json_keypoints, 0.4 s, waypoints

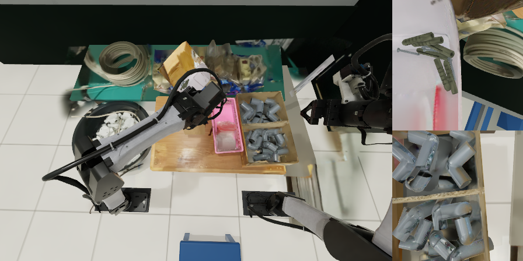R 275 -356 315, 47 1 -88, -1 -100 -1, 92. L 398 69 215, 76 36 -55, -60 71 -36, 3. Camera 59 -1 724, 35 2 -94, 3 -100 -1
{"right": {"points": [218.7, -357.3, 420.9, 275.2, -300.2, 315.6, 274.4, -412.0, 314.0]}, "left": {"points": [307.4, 25.9, 280.5, 391.5, 76.6, 210.6, 405.1, 60.4, 218.9]}}

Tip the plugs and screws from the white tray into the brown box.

{"right": {"points": [218.7, -357.3, 420.9, 275.3, -300.3, 315.7, 274.5, -412.0, 314.1]}, "left": {"points": [293.7, 5.8, 247.8, 384.2, 72.0, 203.8, 396.8, 55.1, 209.7]}}
